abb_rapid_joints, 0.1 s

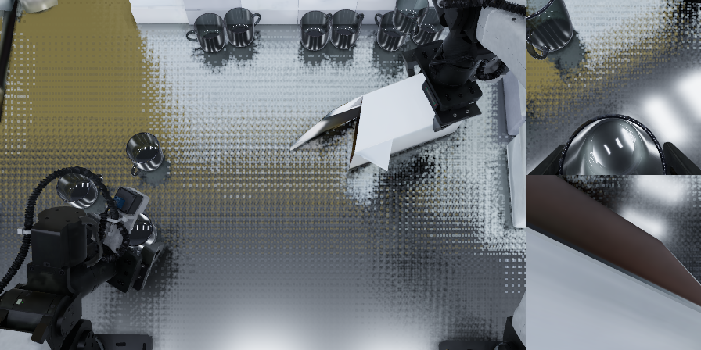R joints 12 124 100 -68 -5 81, 398 -213 63, -4 8 -100, -94 -35 1, 87. L joints -7 33 5 -25 15 17, 183 246 25, 56 -32 -76, -49 -87 0, 74. Camera -9 16 852, 34 4 -94, 2 -100 -4
T_ROB_R: MoveAbsJ [11.6,123.6,100.2,-67.9,-5.0,80.9], vmax, fine, tool0;
T_ROB_R: g_MoveTo 86.5;
T_ROB_L: MoveAbsJ [-6.8,32.7,5.4,-24.5,14.5,17.2], vmax, fine, tool0;
T_ROB_L: g_MoveTo 74.2;

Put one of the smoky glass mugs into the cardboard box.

T_ROB_R: g_MoveTo 81.1;
T_ROB_L: MoveAbsJ [-6.7,33.3,5.4,-23.9,13.9,16.5], vmax, fine, tool0;
T_ROB_L: g_MoveTo 73.0;
